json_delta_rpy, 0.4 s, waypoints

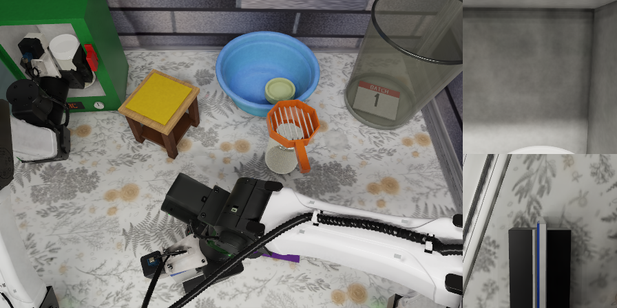R 117 40 100, -11 30 -95, 94 35 0, 4. L 574 366 177, 98 -5 21, -5 -100 -1, 83. Camera -3 -2 709, 49 -2 -87, 0 -100 2

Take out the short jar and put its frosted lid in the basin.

{"right": {"position": {"x": -0.5, "y": -2.5, "z": 8.3}, "rotation": {"roll": 0.2, "pitch": 0.1, "yaw": 0.0}, "grip": 0.87}, "left": {"rotation": {"roll": 0.0, "pitch": -0.1, "yaw": 0.0}, "grip": 0.43}}
